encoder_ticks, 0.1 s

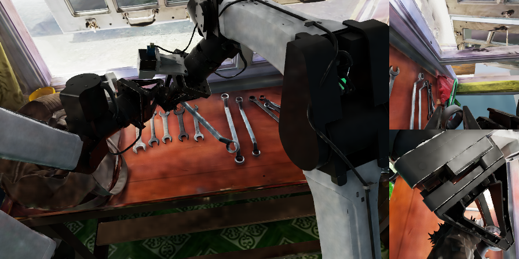R joints 30 123 114 -63 -37 -80, 362 101 166, -10 64 -76, 91 37 20, 24. L joints -6 87 25 54 21 -81, 396 133 164, 89 -44 -14, 8 -15 99, 24. Camera -63 -49 558, 65 15 -75, 16 -99 -6
2394,3448,3347,1328,1628,1138,24,1985,3033,2330,2657,2287,1121,24

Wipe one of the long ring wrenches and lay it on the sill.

2373,3349,3187,1364,1631,1123,0,1985,3034,2331,2659,2292,1120,0
